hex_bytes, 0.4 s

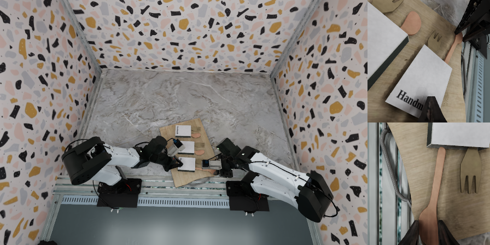R 171 930 265, -39 92 -3, -2 2 100, 25. L 0 920 294, 80 59 -5, 36 -55 -76, 0. Camera 960, 1 87 50, 100 -2 0

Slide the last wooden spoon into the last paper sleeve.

7B07C282882177680DE3D802802804800800800FFF
